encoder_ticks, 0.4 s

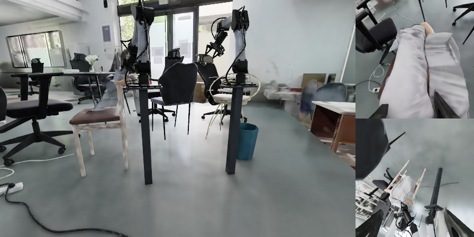R joints -1 101 100 -80 -31 66, 351 -227 880, 15 52 -84, -87 -34 -36, 91. L joints 15 70 23 12 -16 12, 312 442 752, 69 47 -55, 35 -88 -32, 56. Camera -1016 303 745, 95 -18 -27, -19 -98 0
2039,3192,3188,1132,1697,2794,91,2219,2846,2313,2181,1870,2183,56

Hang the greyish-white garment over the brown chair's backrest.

2039,3192,3188,1132,1697,2794,92,2224,2852,2285,2184,1915,2179,16
